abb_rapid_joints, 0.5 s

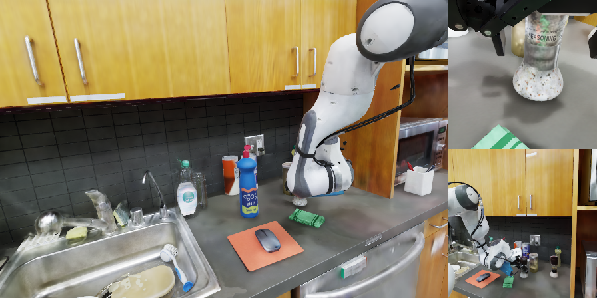R joints 34 36 -25 -132 34 200 4, 630 -28 55, 58 -26 -77, -39 -92 2, 87. Camera -21 575 441, 90 -38 -21, -40 -91 -8
MoveAbsJ [33.8,35.9,-25.4,-132.4,33.8,200.2,3.7], vmax, fine, tool0;
g_MoveTo 86.8;

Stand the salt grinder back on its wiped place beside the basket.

MoveAbsJ [32.7,36.2,-24.0,-131.7,33.6,199.9,4.1], vmax, fine, tool0;
g_MoveTo 86.6;
